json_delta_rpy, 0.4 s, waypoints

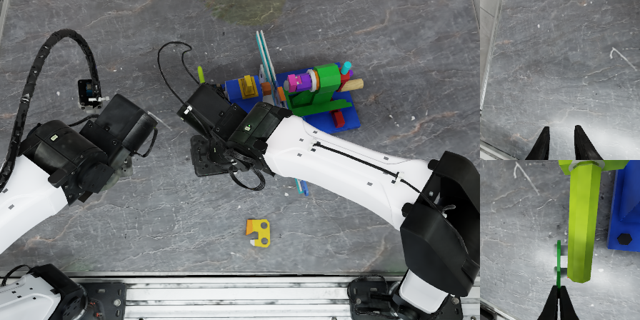R 249 51 92, 18 32 -93, 22 -93 -28, 3. L 241 241 153, 42 33 -84, 19 -94 -27, 26. Camera 3 6 815, 32 -1 -95, -1 -100 1

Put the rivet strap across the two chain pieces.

{"right": {"position": {"x": 7.4, "y": -86.1, "z": 42.3}, "rotation": {"roll": -13.3, "pitch": -3.1, "yaw": -0.1}, "grip": 0.00}, "left": {"position": {"x": 0.0, "y": 0.0, "z": -0.1}, "rotation": {"roll": 0.1, "pitch": 0.1, "yaw": -0.1}}}
